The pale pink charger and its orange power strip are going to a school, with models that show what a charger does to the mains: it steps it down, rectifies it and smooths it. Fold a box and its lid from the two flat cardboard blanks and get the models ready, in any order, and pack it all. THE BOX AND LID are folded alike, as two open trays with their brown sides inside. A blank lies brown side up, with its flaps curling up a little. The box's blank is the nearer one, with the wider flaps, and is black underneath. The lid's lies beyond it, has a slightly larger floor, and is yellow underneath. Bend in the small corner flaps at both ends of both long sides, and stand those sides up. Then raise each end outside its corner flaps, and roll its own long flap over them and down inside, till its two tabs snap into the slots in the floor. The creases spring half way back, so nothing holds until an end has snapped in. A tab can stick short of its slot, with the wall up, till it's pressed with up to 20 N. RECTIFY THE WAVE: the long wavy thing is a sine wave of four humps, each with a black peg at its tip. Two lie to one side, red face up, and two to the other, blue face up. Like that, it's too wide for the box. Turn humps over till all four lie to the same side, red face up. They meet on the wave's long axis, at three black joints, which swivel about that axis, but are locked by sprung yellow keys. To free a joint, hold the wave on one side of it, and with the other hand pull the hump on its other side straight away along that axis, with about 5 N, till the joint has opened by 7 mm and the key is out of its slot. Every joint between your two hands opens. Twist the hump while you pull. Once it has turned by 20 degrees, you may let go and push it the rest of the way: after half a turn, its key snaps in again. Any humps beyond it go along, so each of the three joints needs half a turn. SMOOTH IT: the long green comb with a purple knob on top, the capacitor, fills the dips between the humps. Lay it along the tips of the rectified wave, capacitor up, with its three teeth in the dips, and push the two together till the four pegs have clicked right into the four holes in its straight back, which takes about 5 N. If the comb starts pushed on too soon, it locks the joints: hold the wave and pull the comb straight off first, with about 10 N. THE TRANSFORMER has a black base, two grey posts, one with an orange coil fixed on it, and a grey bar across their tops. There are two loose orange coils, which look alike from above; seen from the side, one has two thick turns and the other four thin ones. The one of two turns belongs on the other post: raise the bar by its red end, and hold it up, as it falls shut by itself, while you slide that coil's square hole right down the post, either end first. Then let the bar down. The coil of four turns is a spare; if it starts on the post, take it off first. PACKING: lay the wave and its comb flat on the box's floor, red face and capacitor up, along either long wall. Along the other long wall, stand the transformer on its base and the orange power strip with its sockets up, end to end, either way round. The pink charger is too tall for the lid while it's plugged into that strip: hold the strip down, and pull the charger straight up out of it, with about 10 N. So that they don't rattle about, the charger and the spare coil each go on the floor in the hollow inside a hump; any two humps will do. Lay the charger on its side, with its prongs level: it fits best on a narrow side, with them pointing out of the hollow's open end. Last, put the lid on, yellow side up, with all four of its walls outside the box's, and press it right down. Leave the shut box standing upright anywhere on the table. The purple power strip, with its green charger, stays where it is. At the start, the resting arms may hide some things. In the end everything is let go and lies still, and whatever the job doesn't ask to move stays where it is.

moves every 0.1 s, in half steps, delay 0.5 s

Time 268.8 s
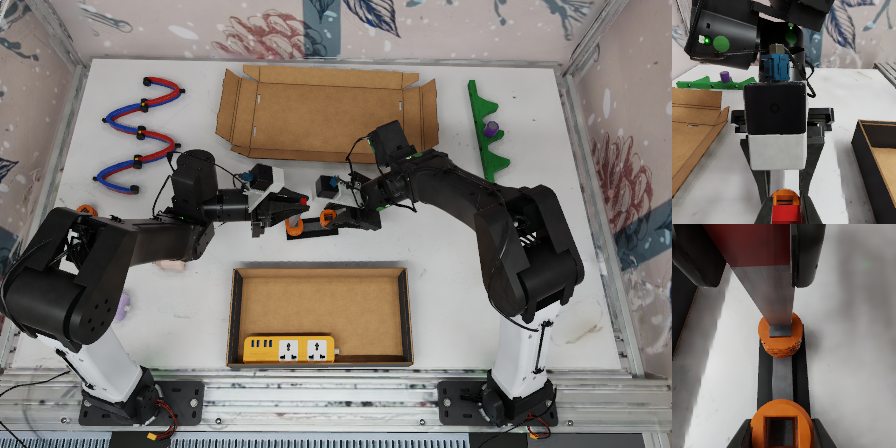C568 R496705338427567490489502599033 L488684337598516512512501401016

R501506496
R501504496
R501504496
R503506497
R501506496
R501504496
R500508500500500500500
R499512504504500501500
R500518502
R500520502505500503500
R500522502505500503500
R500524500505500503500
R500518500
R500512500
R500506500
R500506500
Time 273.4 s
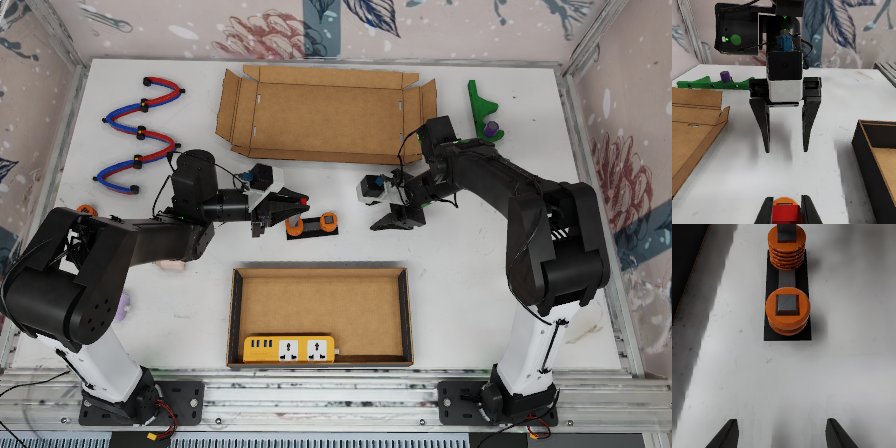C568 R519706340431571490487501599051 L488684337598516512512501401016

R591480501497498489500 L511516497492500537500
R586482502496500491500 L509516496492500539500
R559486495494498492500 L509520496492498546500
R531488485491496496500 L510524494491498551500
R510490478488496497500 L510530492490498555500
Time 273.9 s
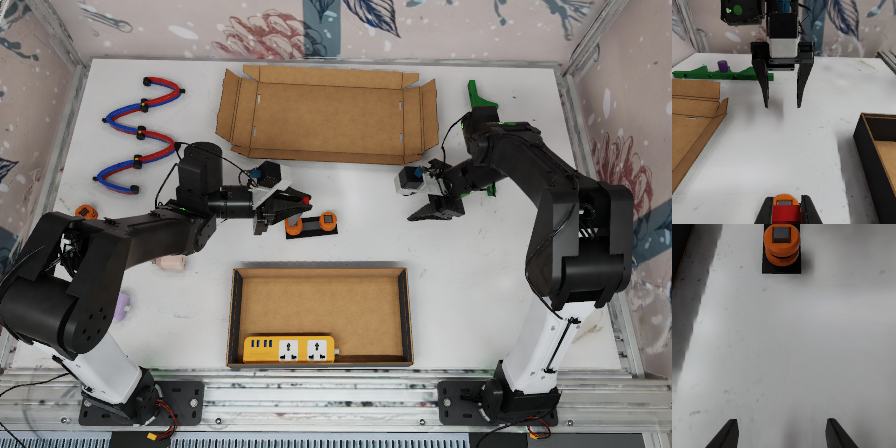C568 R536702344435576493487498599051 L490685337596524512512500401016

R504490478490498498500 L509534490487498559500
R503488482490498498500 L507540489485498558500
R504488483490498498500 L505544489483498560500
R503488482490498498500 L501544488485498558500
R503488482490500498500 L502536486486498556500
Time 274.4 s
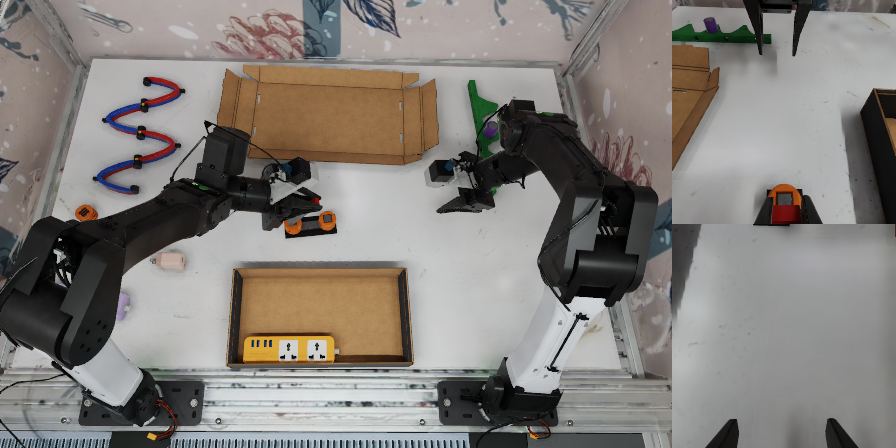C568 R549701347438578496488495599051 L494688338587548510512501401016

R502488484490500498500 L498534485486498556500
R502488484490500498500 L496534484486496556500
R502488484490500498500 L491532485486496556500
R502488484490500498500 L490530483486496556500
R502488484490500498500 L489526485488496555500
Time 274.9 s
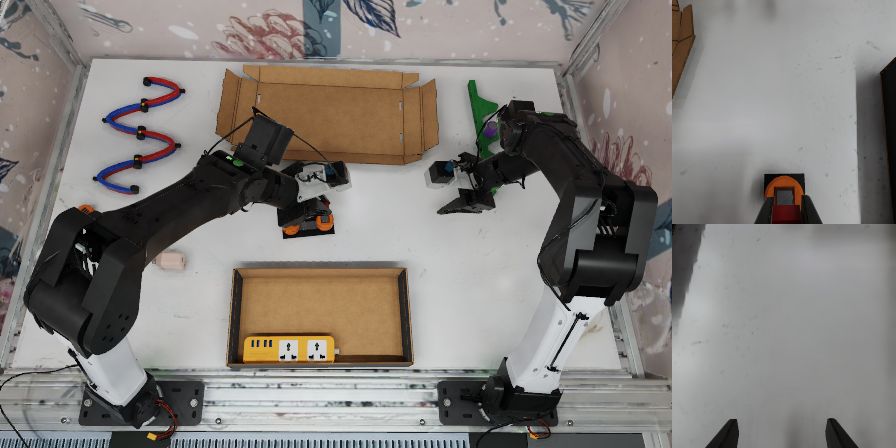C568 R549701346438578495487496599051 L498696339562578508511501401016

R502488486492500500500 L489522487489494551500
R501490488494500500500 L487514486491494537500
R500494492 L488506489493494527500
R501494494 L492502492493494519500
R501494496 L503498497496494515500
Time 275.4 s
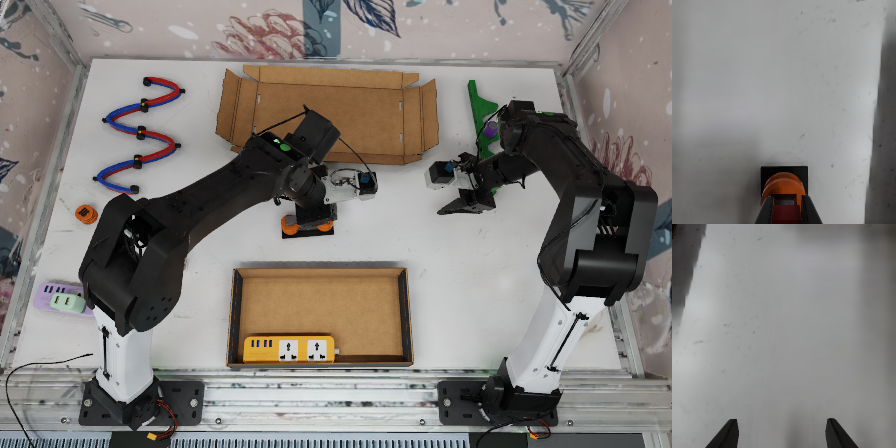C568 R549701346438579495487497599051 L500702339536593504510500400016

R501494496 L509500496497494514500
R500496498 L512502495497496514500
R500494498 L508500494495494511500
R500496498 L502496492494494507500
R500496498 L497494489495494505500
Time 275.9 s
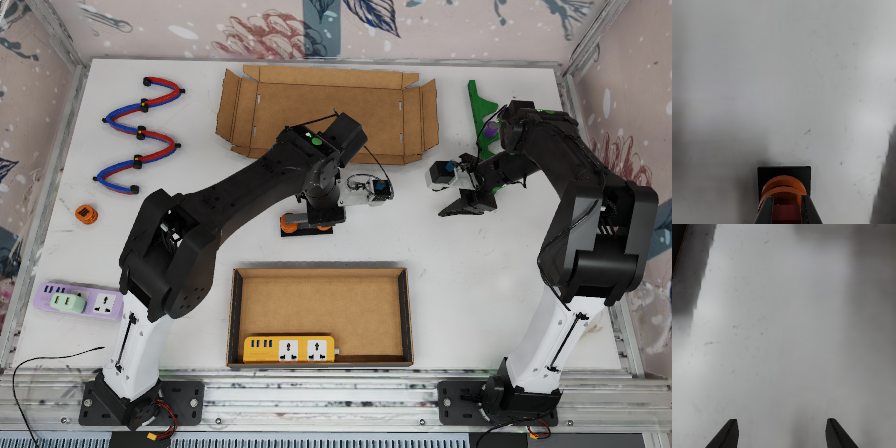C568 R549701345439579493487499599051 L500705339518598503509501400016

R500496498 L497492489495494503500
R500496498 L499492489495494503500
R500496498 L499492489496494501500
R500496498 L499492489496494501500
R500496498 L499492489496494501500
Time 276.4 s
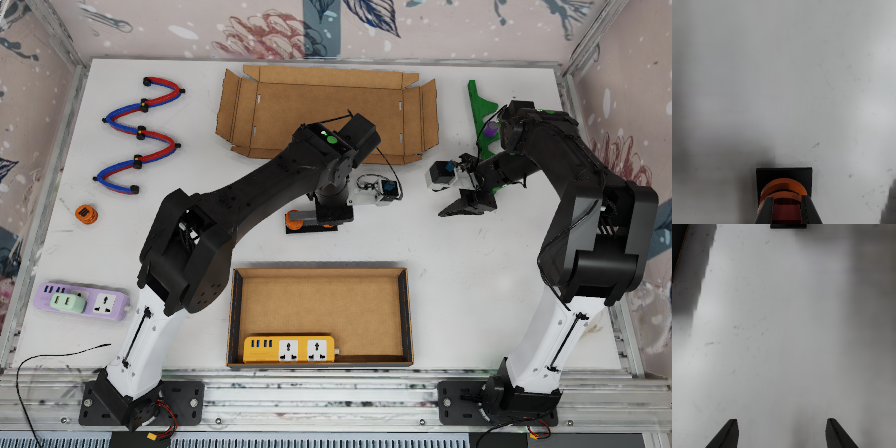C568 R549701345439579492487500599051 L502707340512599504509503400016

R502496500 L499492489496494501500
R502496500 L499492489496494501500
R502496500 L499492489496496501500
L501492490
L502492492
L501492494
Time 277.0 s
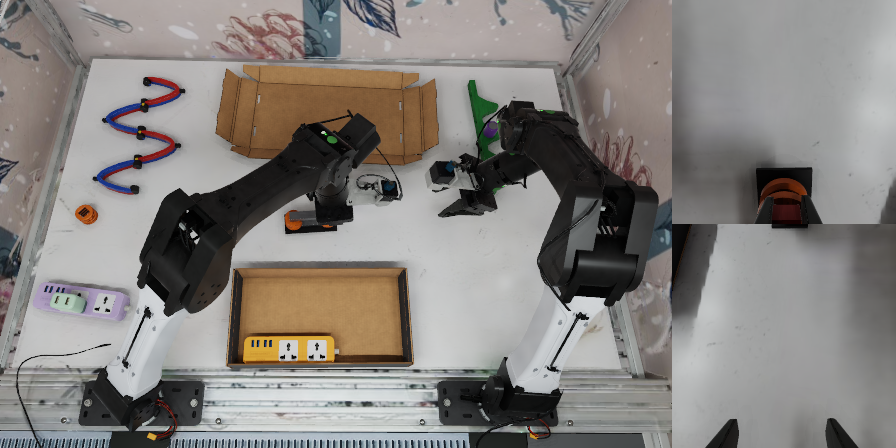C568 R549700344439578492487500599051 L502707340512599504509503400016

L503492497
L504492499
L504492499
L504492499
L504492499
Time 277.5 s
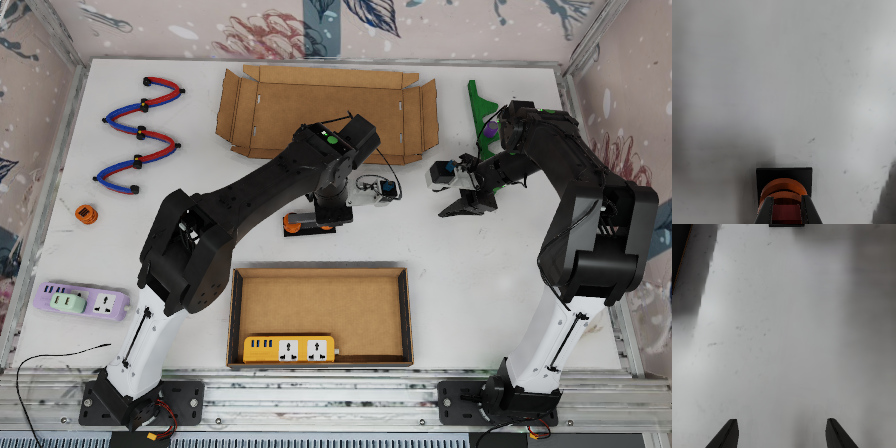C568 R549700344439578492487500599051 L501707339510599502511501401016

L504492499
L504492499
L504492499
L504492499500500498520
L504492499500500498520
L506492500500500498513
L506492500
L506492501
L506494501
L499464496498500500500
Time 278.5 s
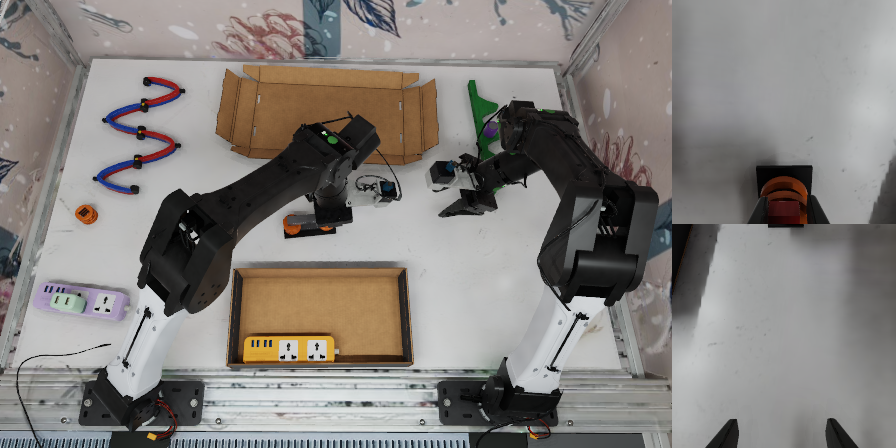C568 R549700344439578492487500599051 L501707339510599502511501401028

L494436490496500501500
L493432488
L496432493
L498432493496498501500
L484444504500482498500
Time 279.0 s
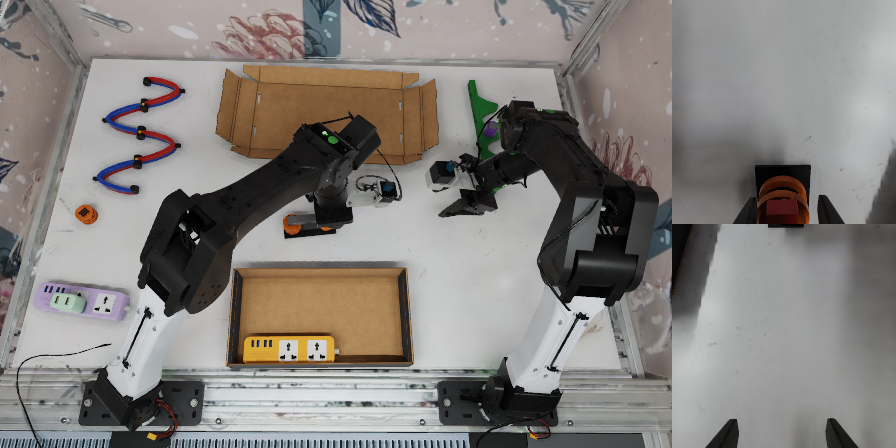C568 R549700344439578492487500599051 L501706339510600502511500401035

L464480505498466500500
L441506504495454503500
L440492518505446497500
L443474531513444491500
L446470534515444489500
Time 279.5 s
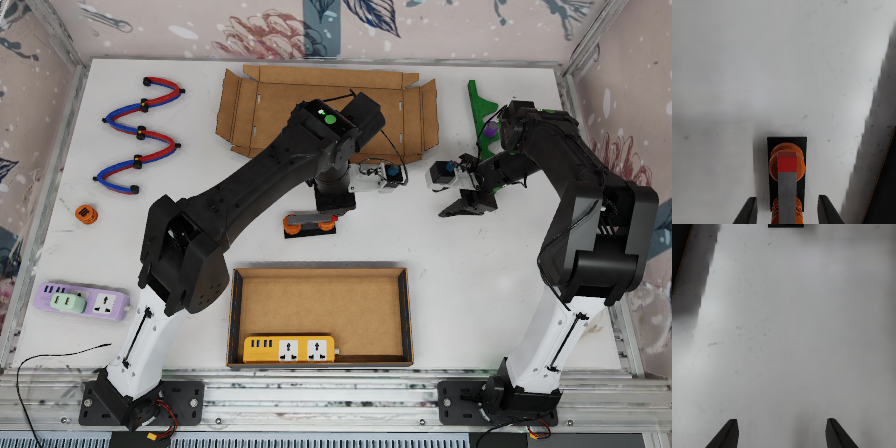C568 R549700344439578492487500599051 L502692340512599504512502401035

L451476531513444491500
L449486528510446492500
R468498502501502496500 L448490524508446494500
R439500503502506492500 L446490523508448494500
R441500504502506492500 L462484521510460494500
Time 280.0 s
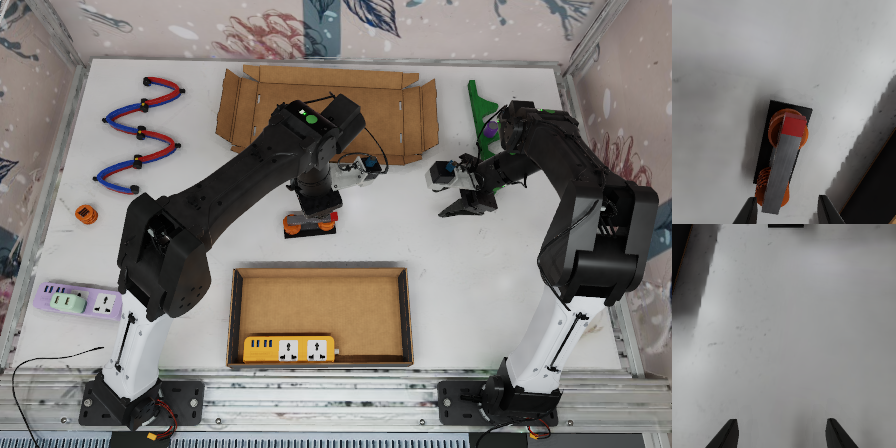C568 R549700344439578492487500599051 L492694339507600503537500407035

R434506500502508490500 L462484521510462494500
R435512502502510490500 L458486520509460496500
R452516502501510490500 L463488517507466496500
R441512505502508490500 L456488518507462496500
R434512506502508490500 L454486519509460496500
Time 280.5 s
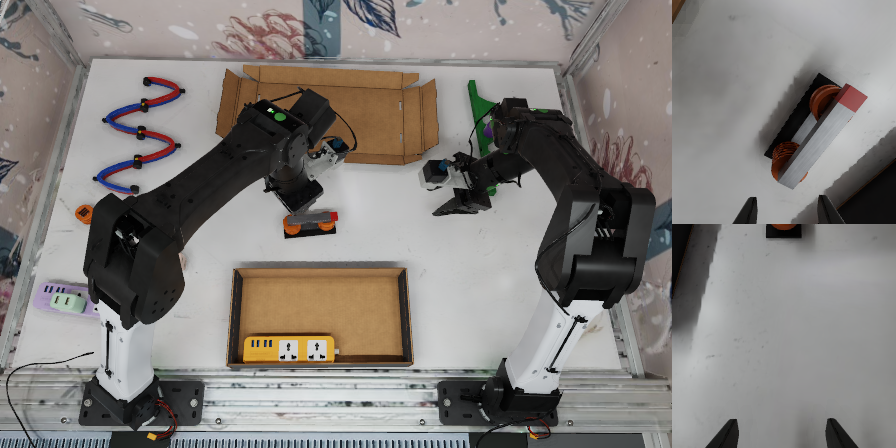C568 R544699344439579492486499599051 L482694341507600507564501423035

R449512505502508490500 L459486514507466496500
R440508507504508491500 L456486518509464496500
R435504512506510491500 L454488517509460496500
R445502515506510491500 L459490514507466498500
R435508512506508491500 L456488518509462498500
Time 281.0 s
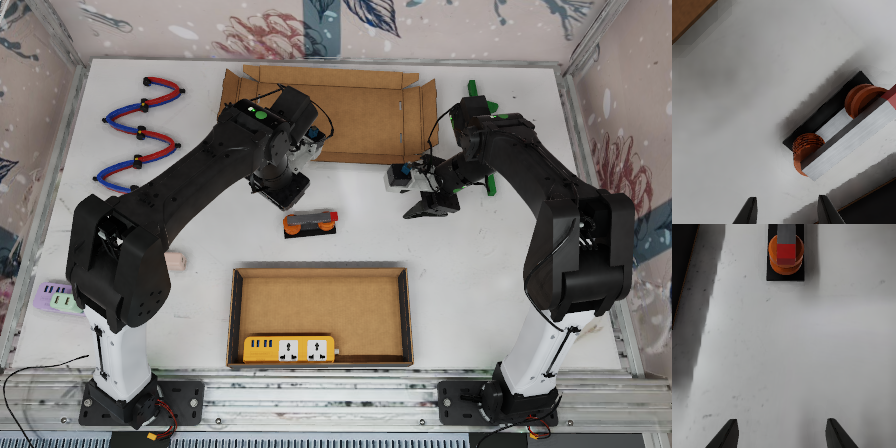C568 R531698342442581493486499599051 L476694343506599509579501439035

R431512513504510491500 L454488517509460498500
R442512518506510493500 L457488514509466498500
R433512518506508493500 L453488515509462498500
R428516517504510491500 L450488516509460498500
R439518519504510493500 L457490514507466498500
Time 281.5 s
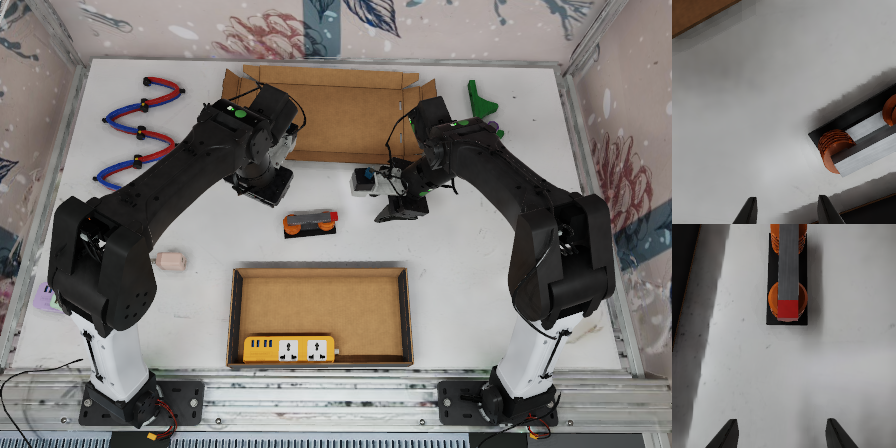C568 R517698340445583492486500599051 L469694345504599511590501457035

R432524509500508492500 L453490513509462498500
R430526507501508490500 L449490514509460498500
R442526510500508492500 L456488511508466500500
R435524502498504491500 L453488515508462500500
R430522499498504491500 L449490514508460500500
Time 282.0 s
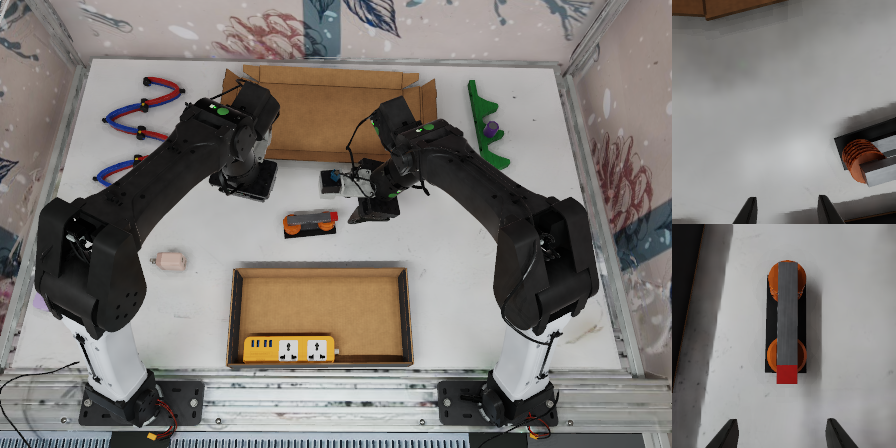C568 R504696338448585494486498599051 L461694346501599512597501477035

R443524504498504491500 L456490509508466500500
R467528502498504491500 L448490511508462502500
R490530508498506493500 L445490513508456502500
R500530515498508493500 L437490513508450502500
R499530518499508496500 L429492511507446504500
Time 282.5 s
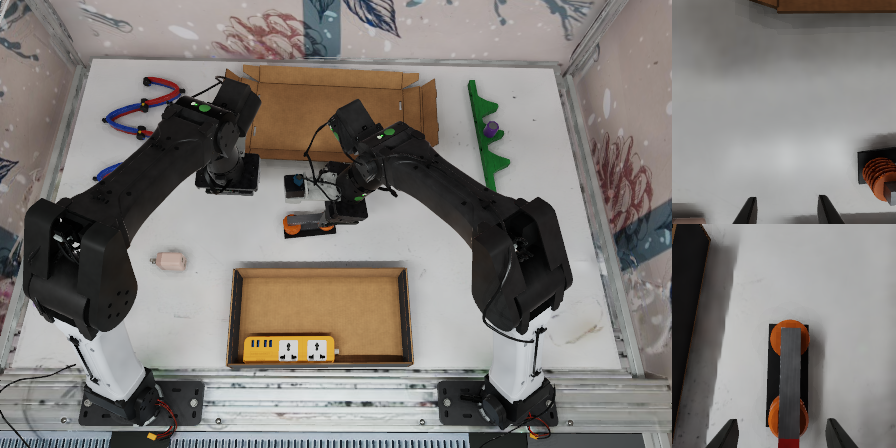C568 R491695336450586494485498599051 L454694347499599512600501498035

R499530518501506496500 L428494508507446504500
R497530520501506496500 L430496507505446505500
R499530518501506496500 L430498507505446505500
R499530518501506496500 L432498507505446505500
R499530518501506496500 L430498507505446505500
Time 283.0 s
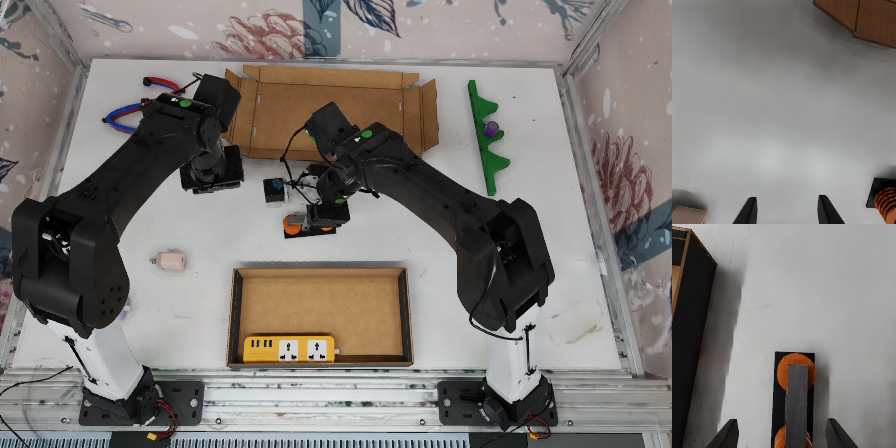C568 R485695334452587493484499599051 L446694349495599513597502523035

R499530518501506496500 L430500507502446507500
R499530518501506496500 L430500507502446507500
R500530516501506496500 L430500509502444507500
R498526516501504496500 L430504509502444507500
R498518514 L430508507500444506500
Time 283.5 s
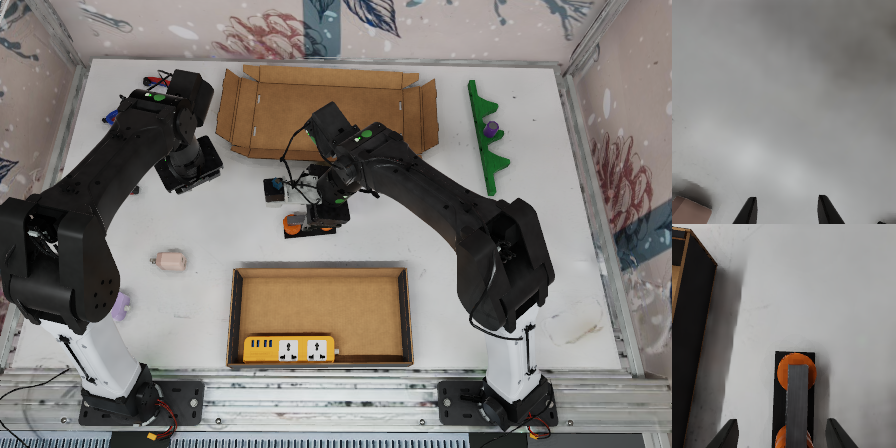C568 R485695334452587493484499599051 L435695351490599512585502553035

R499510512 L431510505498446508500
R497506512 L431508505498446508500
R497506512 L431508503498446508500
R497506512 L430506501498446508500
R497506512 L430506499498446508500
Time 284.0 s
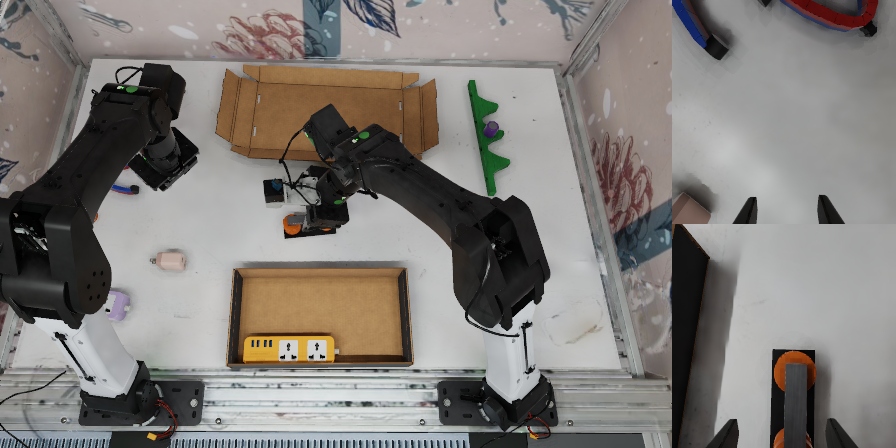C568 R485697335453588493485501599051 L424694353485598510563501578035

R497506512 L430508499498446508500
R497506512 L430508499498446508500
R498504510 L432508499498446508500
R498502508 L437516503499452506500
R499498506 L446520503499460504500
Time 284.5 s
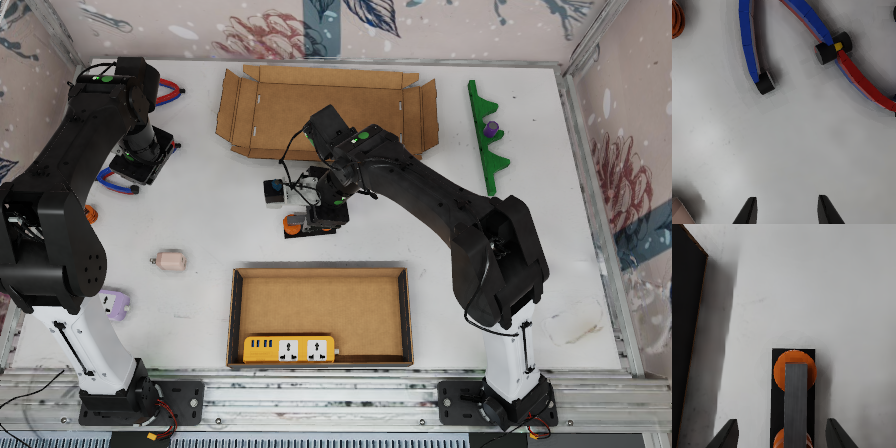C568 R485698335454588493485501599051 L413694355481598506535501594035

R497498503 L461522498499472504500
L474524495497484503500
L485526496497492503500
L486530497497496503500
L487536493496496501500
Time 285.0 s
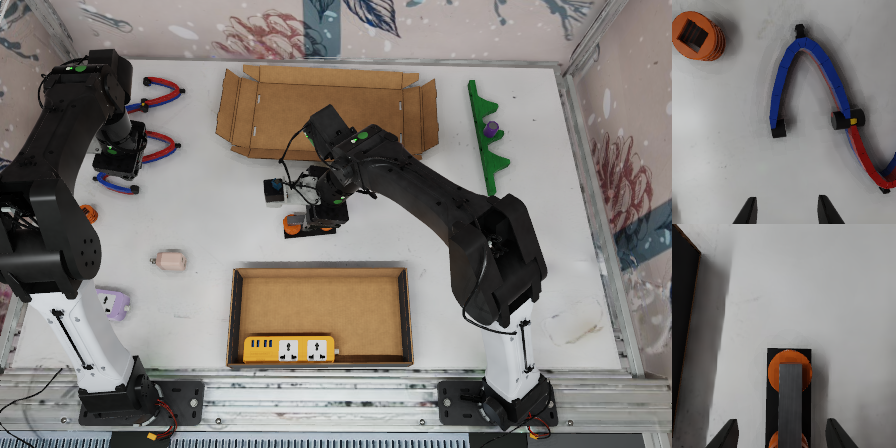C568 R485699336454588493486500599051 L402695357479598502504499600035

L490540491494498500500
L490540491494498500500
L490538491494498500500
L490532491494498500500
L490526491
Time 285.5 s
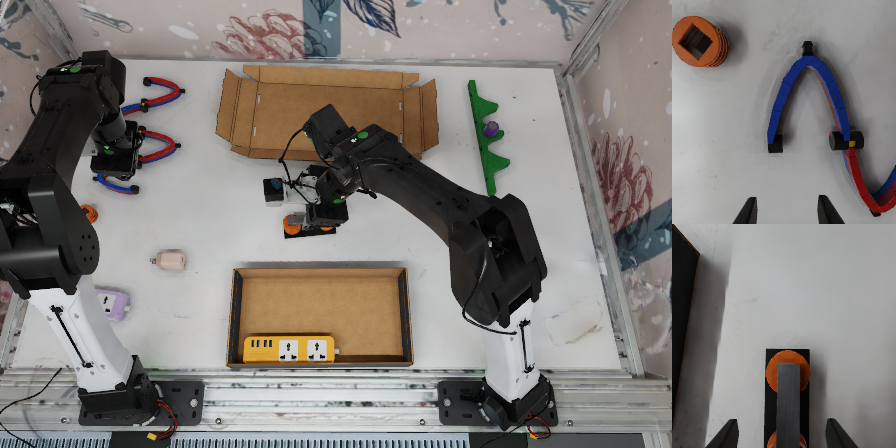C568 R485698336453588494486500599051 L400697358479598501496498600035

L490522491
L490522489494498500500
L490522489494498500500
L490522489494498500500
L491522487494498500500
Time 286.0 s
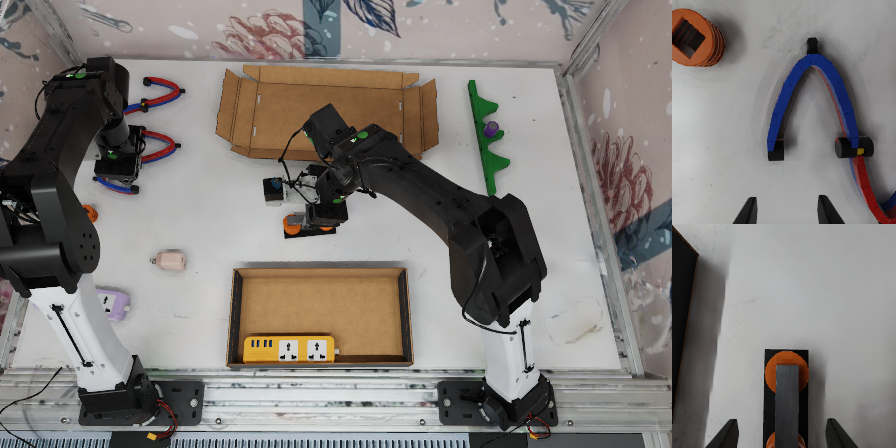C568 R485698336453588494486500599051 L400700358479598501496498600035

L491522487494498500500
L491522487494498500500
L490520489494498500500
L490518489494498500500
L490518489494498500500
L490518489494498500500
L490518489494498500500
L490518489494498500500
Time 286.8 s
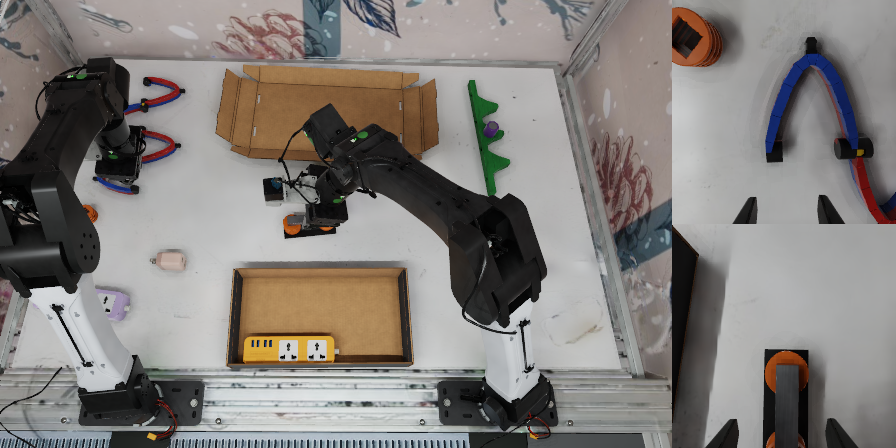C568 R485698336453588494486500599051 L400701358479598501496498600035

L490518489494498500500
L492514490
L495508495
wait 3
R491518502
R483532502500502500500
R479542503
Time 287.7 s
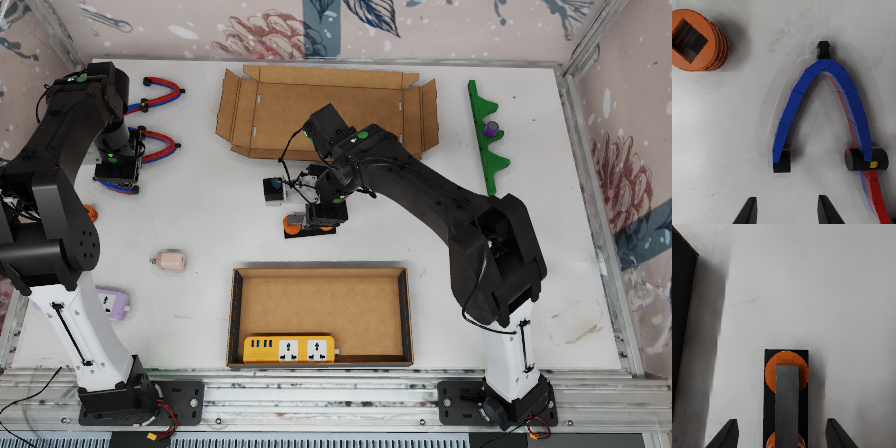C568 R485698336453588494486500599051 L399703357479598499495500600035

R481540501
R480534497
R484528492
R486526490
R490524491
R490526489
R493528488
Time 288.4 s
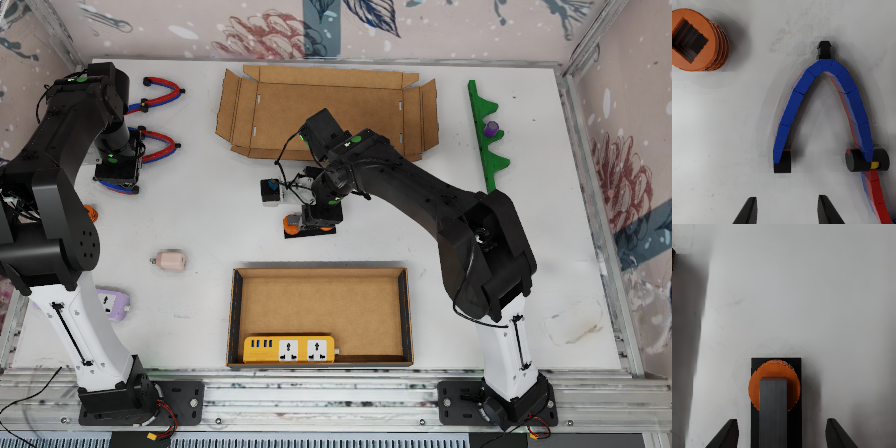C568 R483704338453588495488499599051 L399703357479598499495500600035

R493526488
R495520486
R499516487
R502514486
R503514486
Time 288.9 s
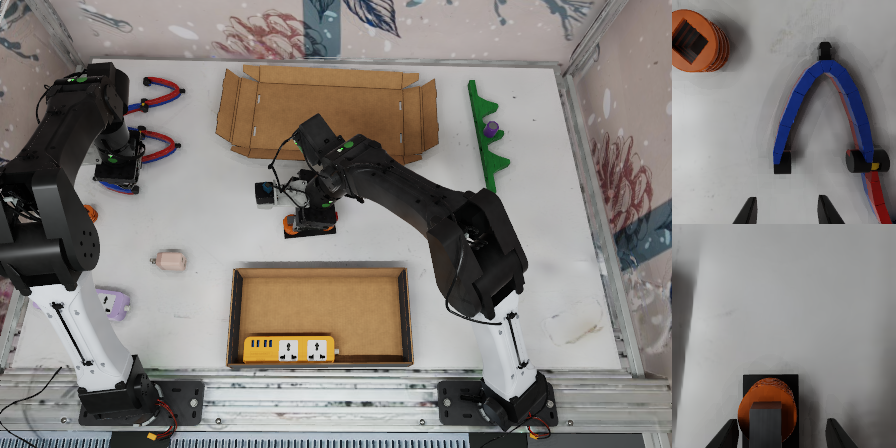C568 R480707338452588496488498599051 L399703357479598498495501600035

R503514486
R503514486
R503514486
R503512488
R500506492
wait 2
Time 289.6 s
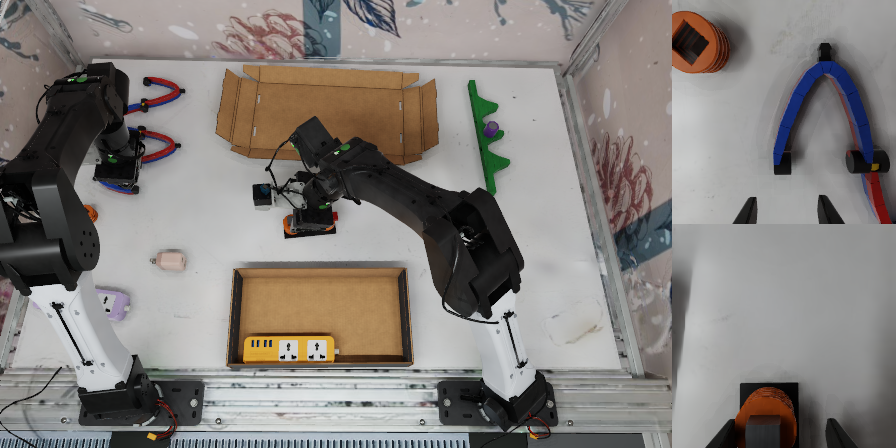C568 R479708338452588496488498599051 L399703357479598498495501600035

hold
R502502499500500500460
R500500498500500500460
R500500500500500500466
R500500500500500500467
R500500500500500500467
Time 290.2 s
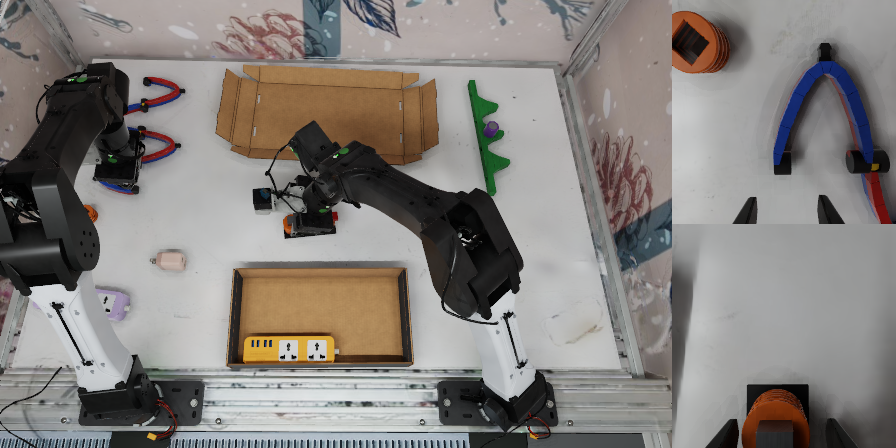C568 R479710337453588495488499599051 L399703357479598498495501600035

R501460496
R501422494500500502490
R501394496
R498370501503500505490
R497360497506500510490
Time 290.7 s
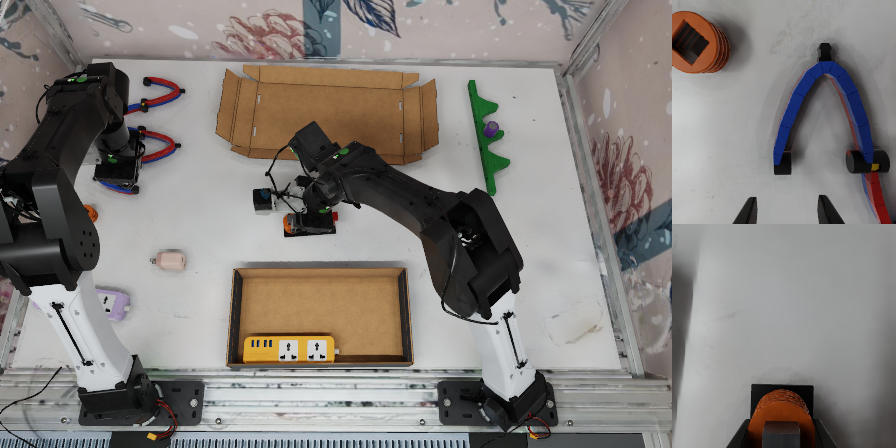C568 R479710337453588495488499599033 L399703357479598498495501600035

R500362485506502510490
R513384458501502511490
R523406436499504510490
R534430418496504509490
R536448414494506509490
R530454425497506512490
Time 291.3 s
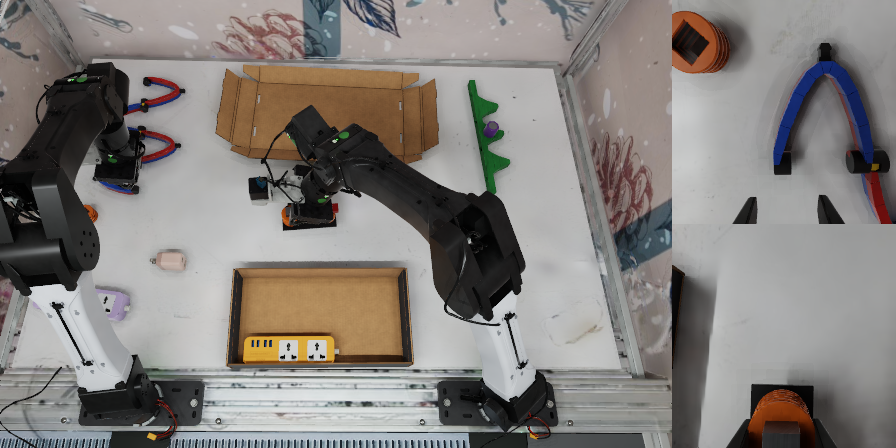C568 R479699337454589494488501599033 L399703357479598498495501600035

R527458428497506512490
R527456428497506514490
R527456426497506514490
R515458450498504514490
R513460448498504514490
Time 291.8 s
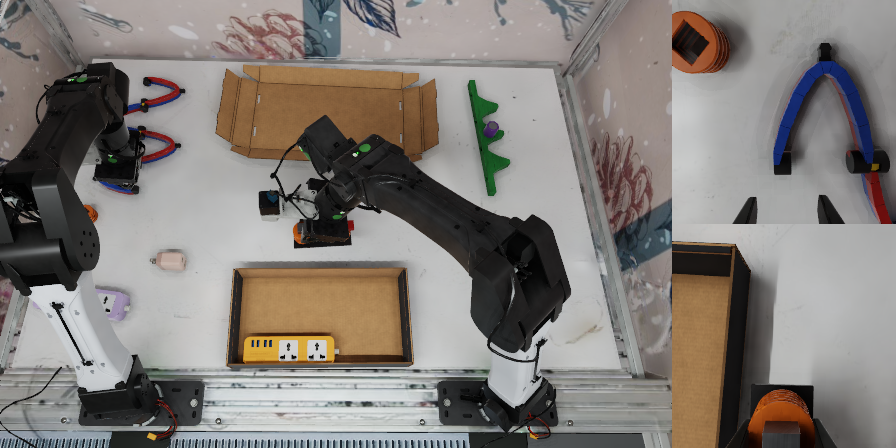C568 R487691323456589491491506599033 L399703357479598498495501600035

R517464442497504514490
R530470425493504511490
R516464444497502512490
R516464446497504512490
R520470437495504511490
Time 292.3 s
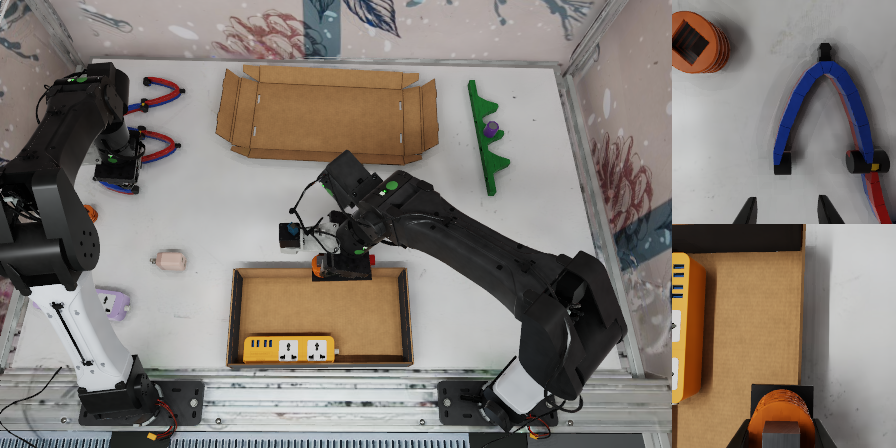C568 R494690309456589489495510599033 L399703357479598498495501600035

R530474425493504511490
R518470445495502511490
R511478457497502512490
R509490463498502510490
R513498458498500508490
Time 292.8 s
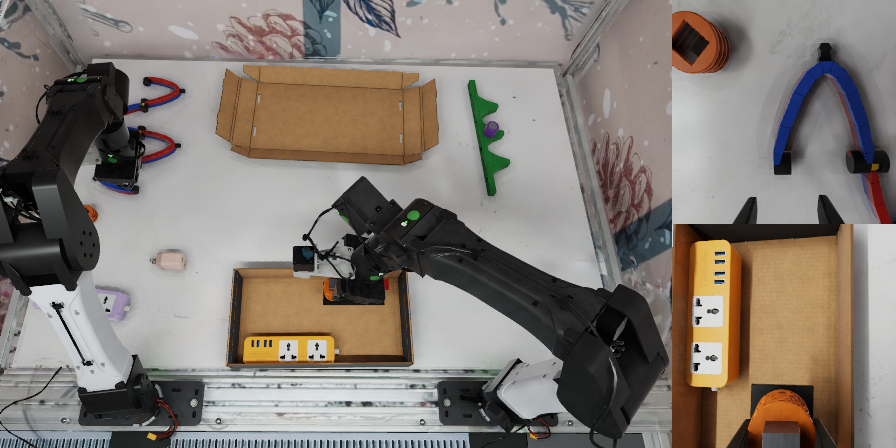C568 R500689297455588487497513599033 L399703357479598498495501600035

R503488472499500510490
R495488488501500511490
R493492496503500511490
R493498496502500509490
R495498495502500509490
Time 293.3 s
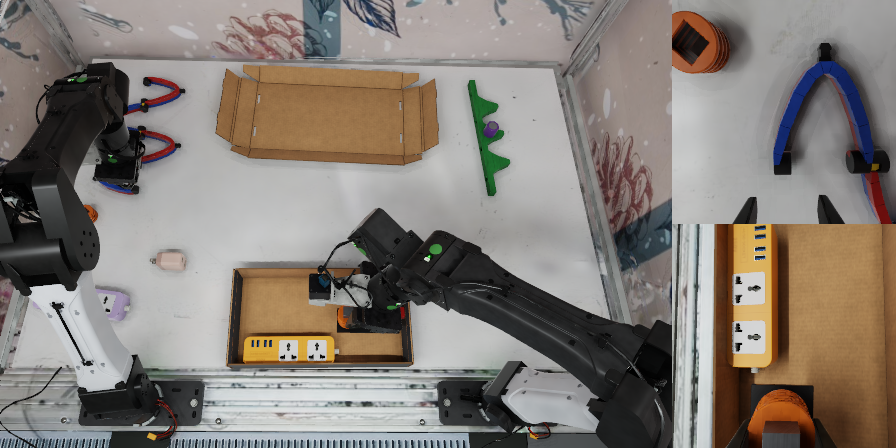C568 R506690286455588484499517599033 L399703357479598498495501600035

R493496496504500509490
R492496498504500509490
R492496498504498507490
R491490502504498507490
R491486502504500507490
